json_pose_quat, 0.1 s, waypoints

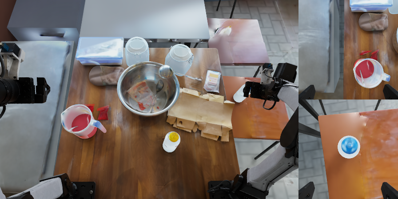R 405 -467 37, 43 -8 -90, -17 -99 1, 94. L 271 356 325, 48 0 -88, 0 -100 0, 95. Camera -2 24 861, 41 -2 -91, -1 -100 1
{"right": {"position": [0.405, -0.467, 0.037], "rotation": [0.024, 0.971, -0.081, 0.223], "gripper": 0.094}, "left": {"position": [0.271, 0.356, 0.325], "rotation": [0.000, 0.969, -0.001, 0.248], "gripper": 0.095}}

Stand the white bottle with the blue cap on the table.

{"right": {"position": [0.411, -0.469, 0.039], "rotation": [0.019, 0.969, -0.079, 0.233]}}
